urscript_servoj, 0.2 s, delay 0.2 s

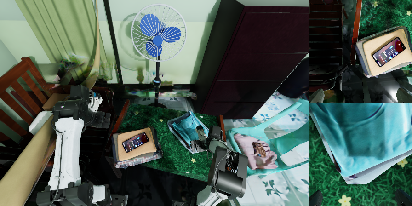R joints -16 96 48 -18 -13 -29, 349 -277 99, 44 12 -89, 26 -96 0, 95. L joints 14 78 98 -84 6 12, 277 270 379, 45 1 -89, 1 -100 -1, 95. Camera -94 -17 943, 68 4 -74, 9 -100 2
servoj([-0.2772, 1.6746, 0.8331, -0.3154, -0.2340, -0.4982]) # right
rq_move(0) # right
servoj([0.2379, 1.3589, 1.7166, -1.4722, 0.1017, 0.2077]) # left
rq_move(0) # left

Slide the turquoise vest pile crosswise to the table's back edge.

servoj([-0.0417, 1.6385, 0.7840, -0.2204, 0.0558, 0.0896]) # right
